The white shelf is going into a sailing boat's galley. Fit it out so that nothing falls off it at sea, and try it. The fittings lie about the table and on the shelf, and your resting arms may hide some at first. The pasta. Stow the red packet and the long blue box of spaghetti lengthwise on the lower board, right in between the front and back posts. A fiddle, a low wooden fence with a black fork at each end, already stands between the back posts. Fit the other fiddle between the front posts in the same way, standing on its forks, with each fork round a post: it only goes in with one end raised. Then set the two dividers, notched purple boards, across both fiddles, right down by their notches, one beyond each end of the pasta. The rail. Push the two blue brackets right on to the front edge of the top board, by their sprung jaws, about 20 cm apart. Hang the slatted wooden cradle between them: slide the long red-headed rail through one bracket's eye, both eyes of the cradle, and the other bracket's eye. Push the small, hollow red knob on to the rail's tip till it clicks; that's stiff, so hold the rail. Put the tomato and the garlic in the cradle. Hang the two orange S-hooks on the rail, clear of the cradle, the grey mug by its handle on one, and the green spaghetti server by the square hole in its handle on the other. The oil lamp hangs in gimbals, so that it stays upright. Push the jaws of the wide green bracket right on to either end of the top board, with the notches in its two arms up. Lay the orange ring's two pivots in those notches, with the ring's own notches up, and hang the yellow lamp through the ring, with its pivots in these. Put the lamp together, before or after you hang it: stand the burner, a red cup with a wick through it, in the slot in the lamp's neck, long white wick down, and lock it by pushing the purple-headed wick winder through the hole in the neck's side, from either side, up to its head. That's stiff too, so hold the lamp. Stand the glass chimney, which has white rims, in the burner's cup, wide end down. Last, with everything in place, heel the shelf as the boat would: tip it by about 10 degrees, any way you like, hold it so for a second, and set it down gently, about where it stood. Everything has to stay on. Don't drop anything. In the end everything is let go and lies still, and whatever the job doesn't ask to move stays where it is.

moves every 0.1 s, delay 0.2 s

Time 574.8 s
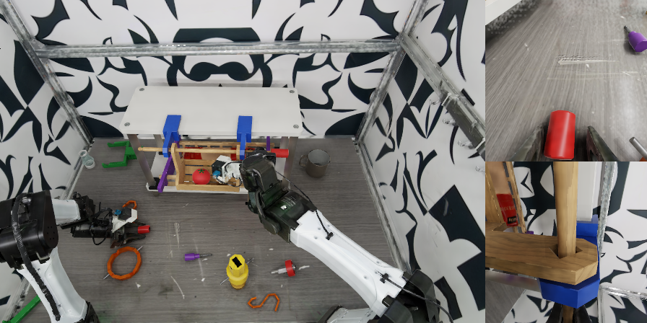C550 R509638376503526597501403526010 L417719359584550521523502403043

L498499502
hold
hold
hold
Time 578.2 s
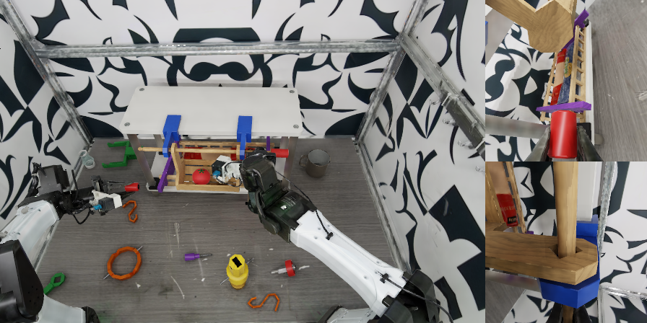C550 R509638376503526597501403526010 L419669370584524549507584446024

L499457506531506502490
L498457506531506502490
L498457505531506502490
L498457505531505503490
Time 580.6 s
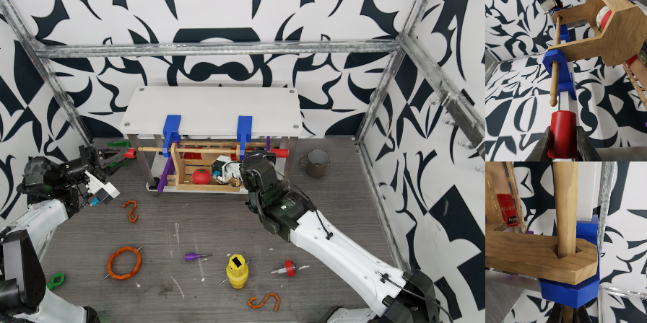C550 R509638376503526597501403526010 L424639375592493540498598522024

L500491504504496499490
L499492504504496498490
L499491504504496498490
L499491504504496498490
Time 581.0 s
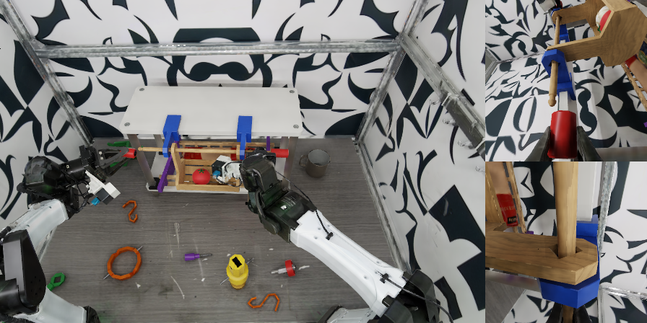C550 R509638376503526597501403526010 L425639375592493540498598522024

L499493504503496498490
L499493504502496498490
L499493505502496498490
L499493505502496498490
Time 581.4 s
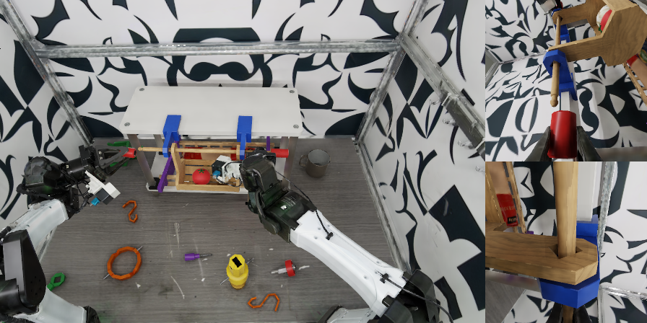C550 R509638376503526597501403526010 L425639375592493540497597523024

L499490506502494497490
L500486508502492496490
L500486507503492496490
L500487506503493497490
L500491503503496499490
L501495500503499500490
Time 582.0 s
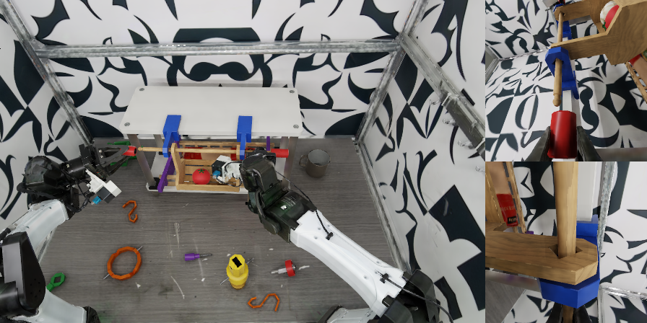C550 R509638376503526597501403526010 L425637375590491542499597523024

L501494500503499500490
L501494499504499500490
L501494500503499500490
L501494500503499500490
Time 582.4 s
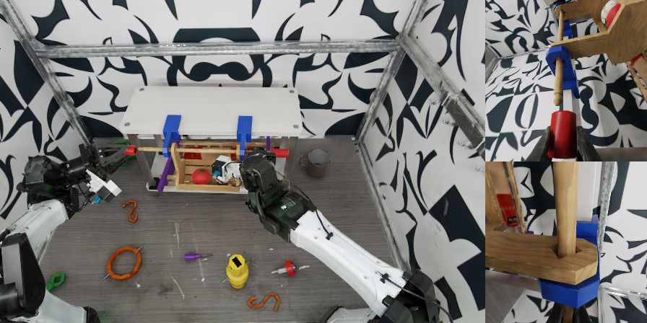C550 R509638376503526597501403526010 L425638375590492542499598522024

L501494500503499500490
L501494500503499500490
L501493500503498500490
L501494500503498500490
L501494500503498500490
L500494501503498500490
L500495501503499499490
L500495501503499499490
L500495501503498499490
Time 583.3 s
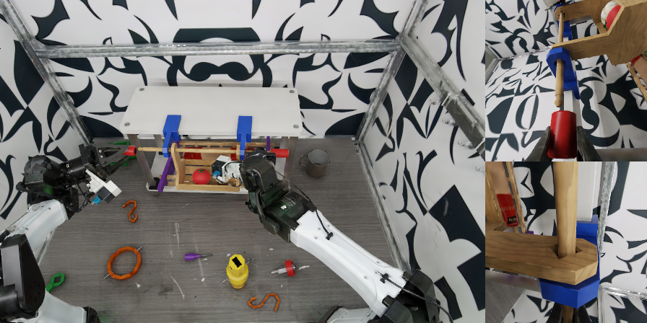C550 R509638376503526597501403526010 L425637375590492542498597523024

L500497502
L500498503
L500498503
L500498503
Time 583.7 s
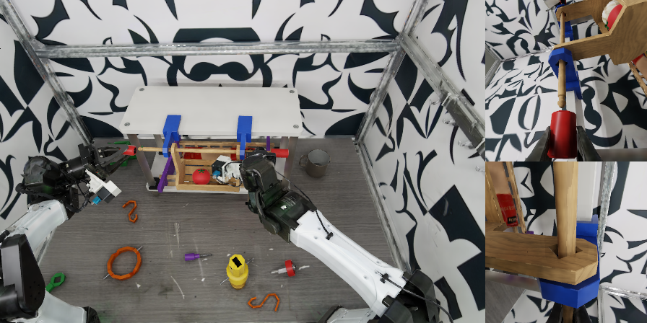C550 R509638376503526597501403526010 L425637375591491542498597524024

L500498503
L500498503
L499498503
L499498503
L499499502
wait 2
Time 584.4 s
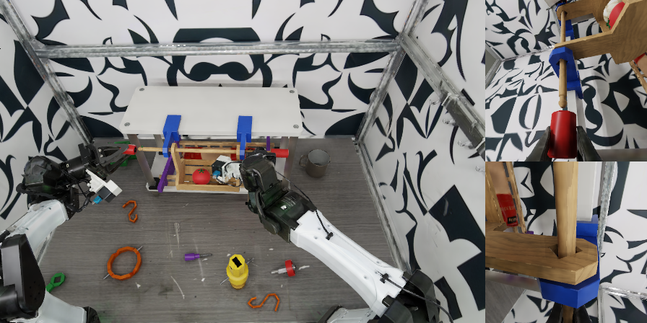C550 R509638376503526597501403526010 L425636375590491542498597525024

hold
hold
hold
hold
hold
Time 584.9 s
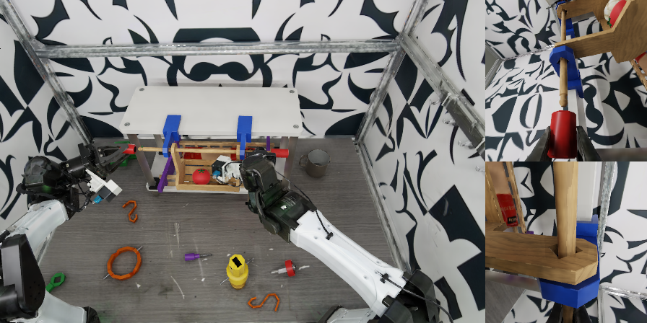C550 R509638376503526597501403526010 L425636375590490543498597526024

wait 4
L502500500
L504500500
L506501500
L506501500
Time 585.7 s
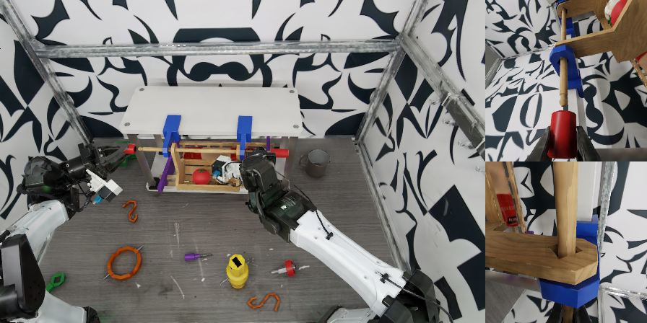C550 R509638376503526597501403526010 L426636375590490543499597525024

L505500500
L505498499
L505497499
L507498498
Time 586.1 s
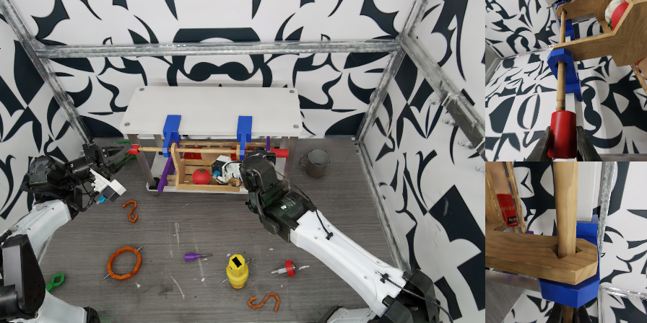C550 R509638376503526597501403526010 L428637376590490543499597524024

L508499497
L509499497
L509499497
L506500498
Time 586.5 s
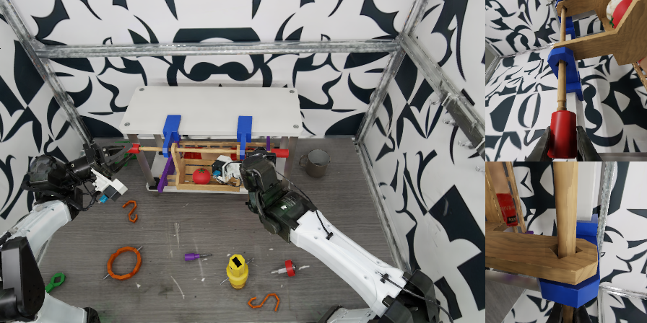C550 R509638376503526597501403525010 L429636376589490544499597525024

L503501499
L501500498
L501500498
hold
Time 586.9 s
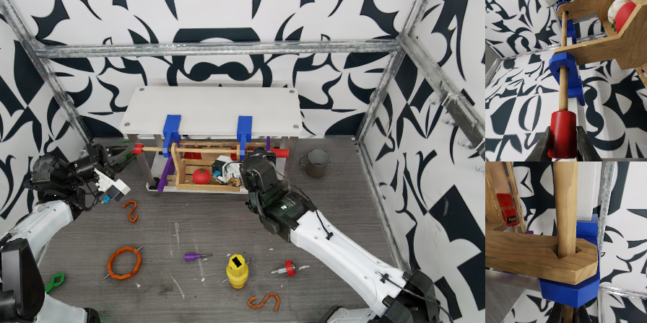C550 R509638376503526597501403526010 L430636376589489543499597525024

hold
hold
hold
hold
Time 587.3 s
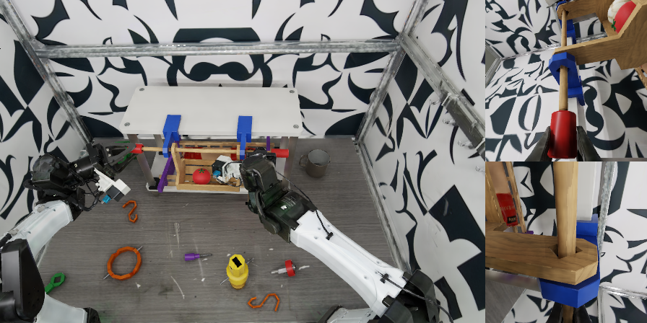C550 R509638376503526597501403526010 L430636376589490544499597525024

hold
hold
hold
R497500500 L503500499
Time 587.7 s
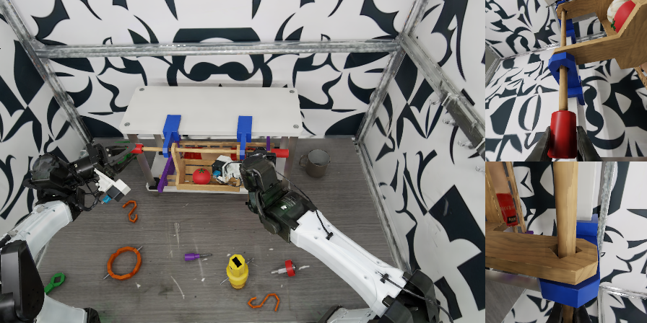C550 R509638376503526597501403526010 L430636376589490544499597525024

R495500500 L507500499
R493500500 L510500499
R490500500 L512501499
R487500500 L515501498
R485500501 L518501498
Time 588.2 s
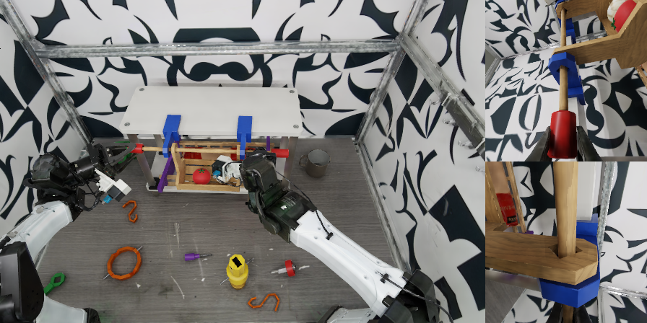C550 R509638375504525597502403525010 L431636376589490545498597525024

R485501502 L517501498499503500490
R484502502 L519501497499504500490
R482501502 L517500498500504500490
R481501502 L516500497500504500490
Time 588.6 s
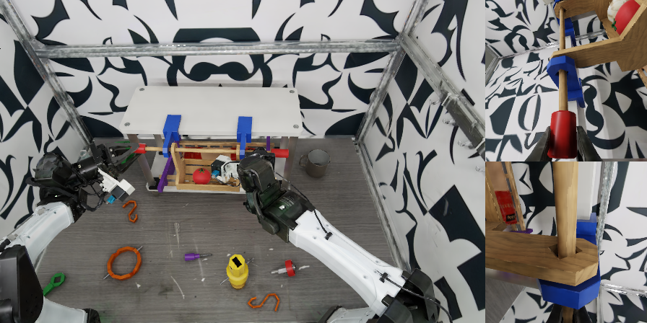C550 R509637375506525597501403525010 L433636376588490546498597525024

R479501502500497501491 L518500497500504500490
R476502502500496501491 L521500497500504500490
R476501502500495502491 L522500497500504500490
R475501502500494502492 L521500497500504500490
